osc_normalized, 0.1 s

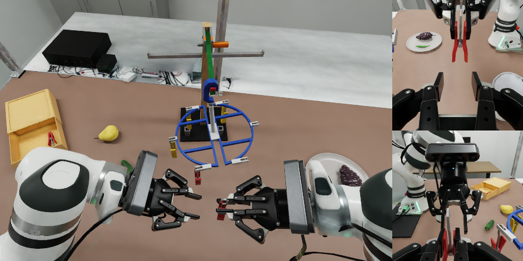R 282 -53 362, -1 93 -37, 100 1 -1, 18. L 284 9 317, 2 -90 -44, -100 -3 1, 44. Camera 147 -15 839, 56 9 -82, 15 -99 0

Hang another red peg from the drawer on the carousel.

[0.095, -0.088, -0.021, -0.001, 0.002, 0.027, 1.00, 0.052, 0.131, -0.035, 0.049, 0.060, 0.067, 0.37]
